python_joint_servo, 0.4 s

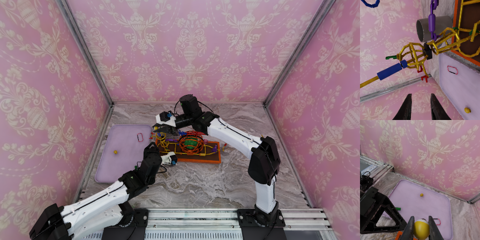R joints 45 114 103 -15 -51 -40, 301 163 297, -13 95 -29, 93 21 30, 19. L joints -47 51 24 1 -46 80, 271 190 194, 95 4 -30, -31 16 -94, 26. Camera -120 58 882, 63 0 -78, 0 -100 0
right.servo_j([0.785, 1.995, 1.791, -0.261, -0.889, -0.705])
right.gripper.move(0.019)
left.servo_j([-0.815, 0.895, 0.414, 0.026, -0.806, 1.398])
left.gripper.move(0.026)

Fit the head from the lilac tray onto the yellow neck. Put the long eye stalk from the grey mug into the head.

right.servo_j([0.786, 2.006, 1.793, -0.269, -0.886, -0.709])
right.gripper.move(0.000)
left.gripper.move(0.025)
